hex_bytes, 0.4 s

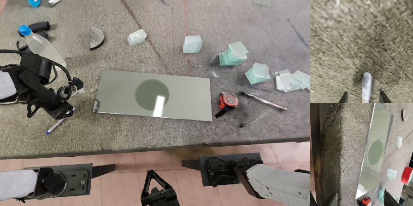R 9 384 -56, -23 69 68, -14 -72 68, 56. L -322 547 172, 0 100 1, 78 0 -62, 37. Camera 571, 3 93 35, 100 -3 0

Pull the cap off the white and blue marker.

80480A7F580480E81963F7FF80487D8008008009B7
